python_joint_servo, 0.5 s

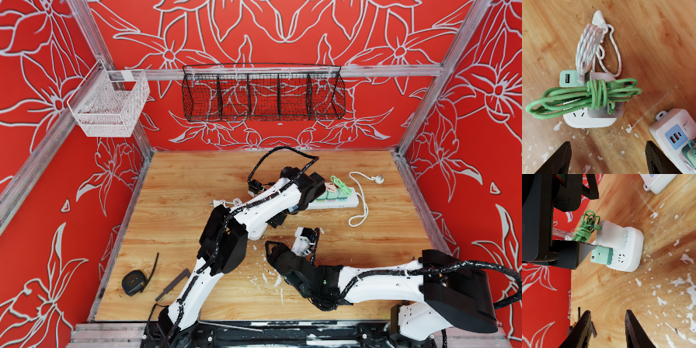R joints 72 88 39 16 34 86, 221 37 124, 77 46 -45, -14 -56 -81, 33. L joints -46 133 123 -87 -34 -112, 348 47 130, 36 44 -82, 86 -51 11, 68. Camera -134 63 880, 65 1 -76, -1 -100 -1
right.servo_j([1.255, 1.544, 0.681, 0.281, 0.598, 1.508])
right.gripper.move(0.033)
left.servo_j([-0.805, 2.314, 2.151, -1.523, -0.593, -1.947])
left.gripper.move(0.068)

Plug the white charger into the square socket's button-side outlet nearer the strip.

finish()
